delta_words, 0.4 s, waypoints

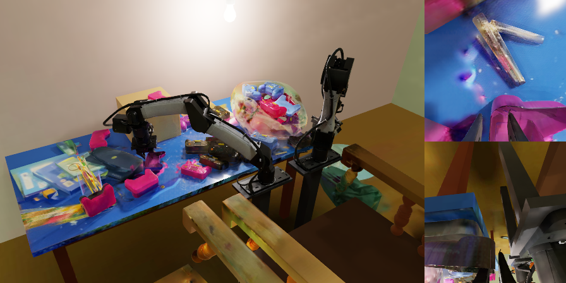R 456 819 1269, -39 88 -27, 44 -8 -89, 8. L -271 840 1167, 7 97 25, 100 -8 5, 25. Camera 864, 0 55 84, 100 0 0

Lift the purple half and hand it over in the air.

R right 0 tipaway 0 open 23 L close 25
